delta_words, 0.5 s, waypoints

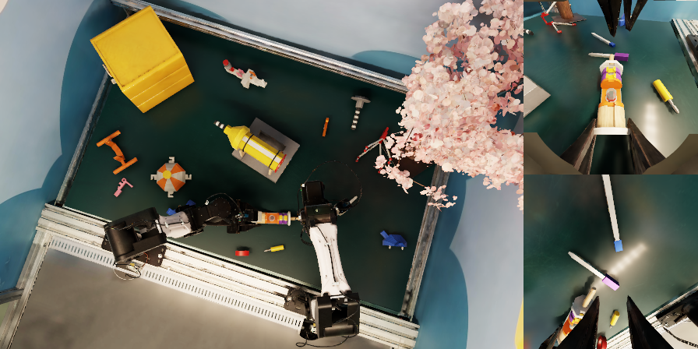R 162 1331 21, 9 99 -7, 47 -10 -88, 36. L -15 1381 43, 86 51 -2, -2 -1 -100, 44. Camera 1404, 0 99 13, 100 0 0

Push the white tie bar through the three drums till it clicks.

R right 31 down 9 away 8 tipaway 11 ccw 10 tipright 8 close 1 L tipaway 0 close 44
